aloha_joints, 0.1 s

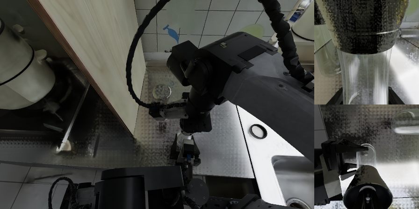R joints 35 90 84 -82 -1 -56, 226 -68 367, 2 3 -100, 100 1 2, 11. L joints -80 127 34 78 -77 -15, 219 -71 242, 100 -5 -6, -5 -100 0, 55. Camera 61 0 747, 51 7 -86, 8 -100 -3
[-1.396, 2.224, 0.593, 1.365, -1.344, -0.257, 0.59, 0.612, 1.573, 1.474, -1.438, -0.016, -0.974, 0.12]

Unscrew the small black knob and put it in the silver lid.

[-1.396, 2.224, 0.593, 1.365, -1.344, -0.257, 0.16, 0.615, 1.585, 1.471, -1.438, 0.001, -1.650, 0.07]
